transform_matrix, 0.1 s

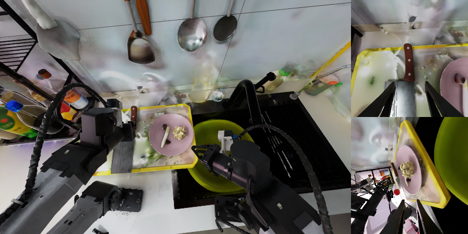R 172 -56 100, 47 69 -55, -31 -46 -83, 24. L 259 219 94, 68 6 -73, 10 -99 2, 58. Camera 66 -9 551, 46 7 -88, 7 -100 -4
right matrix: 0.825 -0.310 0.473 0.172 -0.565 -0.455 0.688 -0.056 0.002 -0.835 -0.551 0.100; gripper: 0.024
left matrix: 0.723 0.101 0.683 0.259 0.087 -0.995 0.055 0.219 0.685 0.019 -0.728 0.094; gripper: 0.058

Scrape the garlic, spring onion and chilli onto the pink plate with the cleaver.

done
